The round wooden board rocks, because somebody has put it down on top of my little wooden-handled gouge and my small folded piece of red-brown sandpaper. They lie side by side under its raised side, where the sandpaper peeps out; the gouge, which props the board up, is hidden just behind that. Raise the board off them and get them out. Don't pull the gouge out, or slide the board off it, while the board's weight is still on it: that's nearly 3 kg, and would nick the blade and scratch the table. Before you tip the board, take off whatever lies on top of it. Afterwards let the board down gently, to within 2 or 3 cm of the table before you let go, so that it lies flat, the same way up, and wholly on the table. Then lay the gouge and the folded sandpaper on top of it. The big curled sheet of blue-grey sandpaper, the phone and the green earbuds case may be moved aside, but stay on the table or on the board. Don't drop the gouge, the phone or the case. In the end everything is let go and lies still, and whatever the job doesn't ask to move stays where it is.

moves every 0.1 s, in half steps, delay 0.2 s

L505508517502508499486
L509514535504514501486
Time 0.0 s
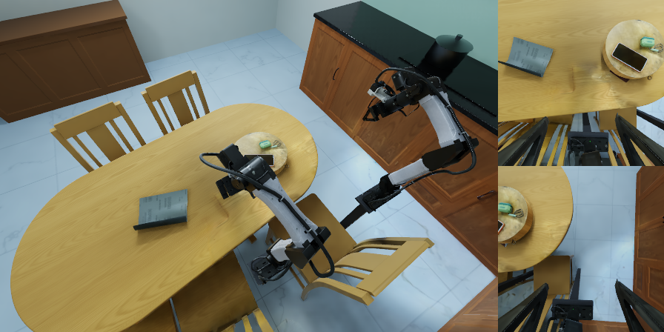C557 R637678433474589538585502552092 L485678343476589538585501552092

L517522560508524499493
L524528576512532498500
L526530576511532496500
L531532576511534496500
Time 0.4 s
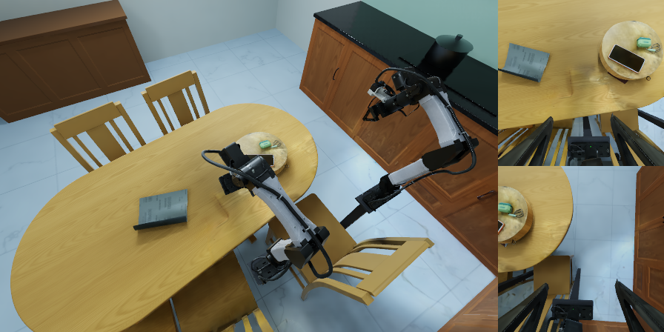C557 R637678433474589538585502552092 L486680349478588542589500547079

L532530580511536496500
L533530578511536496500
L534532579511538496500
L534534581511540496500
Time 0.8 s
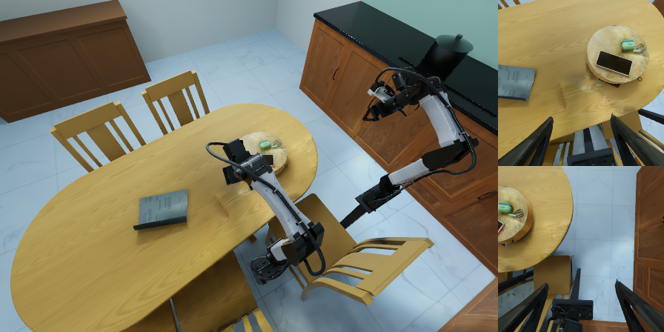C557 R637678433474589538585502552092 L489686361485585550595498532078

L534532579511538496500
L536532579511540496500
L538532580511540496500
L538530578511540496500
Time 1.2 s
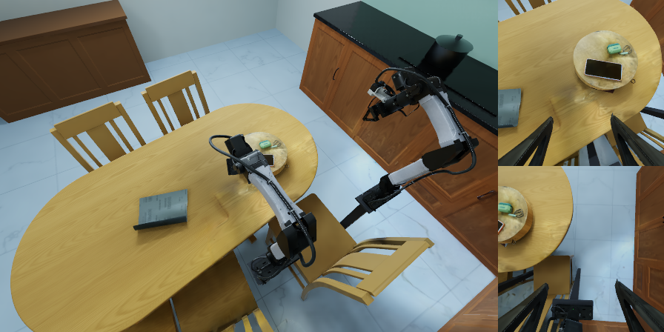C557 R637678433474589538585502552092 L493692375495582557599496513078

L538532578511540496500
L538532580513540496500
L538528578513540496500
L538526578513540496500
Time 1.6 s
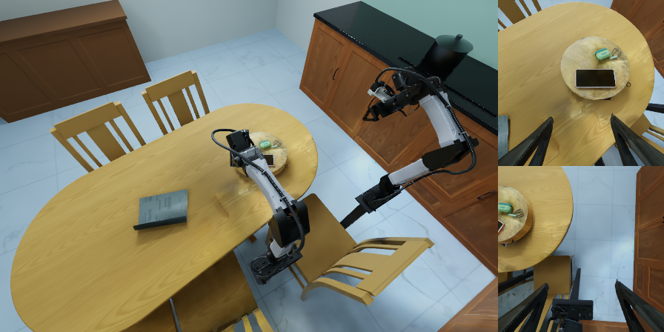C557 R637678433474589538585502552092 L496697386505579561600496497078

L538518585516542499500
L536506585521540500500
L536502587523542499500
L535502590523542499500
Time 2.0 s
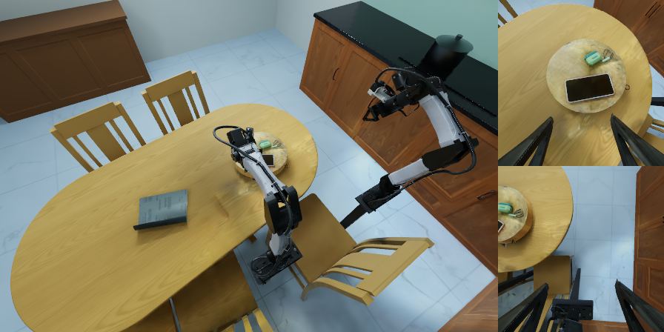C557 R637678433474589538585502552092 L500705398517577561598494480078

L535502590521540500500
L538508586521542500500
L540508586523542499500
L536506581523542499500
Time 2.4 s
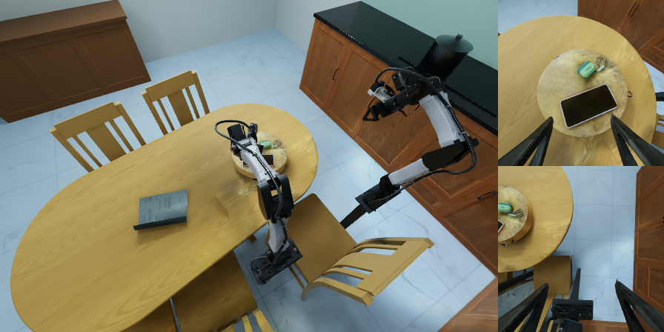C557 R637678433474589538585502552092 L504711412530573561592495461078

L541514577522542497500
L545520576524544497500
L544520566522540497500
L545522555520538498500
